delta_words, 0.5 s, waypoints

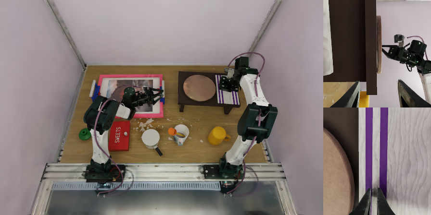R 339 790 599, -18 90 40, 97 23 -8, 0. L -2 807 569, 94 1 35, 0 -100 1, 33. Camera 950, 0 86 51, 100 0 0

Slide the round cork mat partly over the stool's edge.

R left 63 down 10 away 4 tipnear 1 ccw 1 L right 0 open 1
